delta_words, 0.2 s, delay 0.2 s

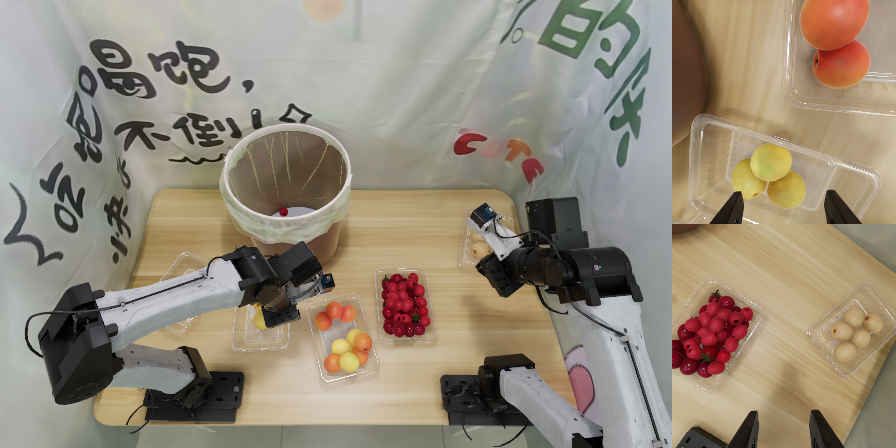R 292 652 338, -17 86 48, 83 -14 55, 34. L -103 799 311, 6 98 21, 29 18 -94, 52. Camera 898, 1 84 54, 100 -1 0

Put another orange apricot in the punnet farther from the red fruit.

R down 1 tipaway 0 open 1 L right 44 up 33 near 23 tipnear 5 ccw 1 tipleft 2
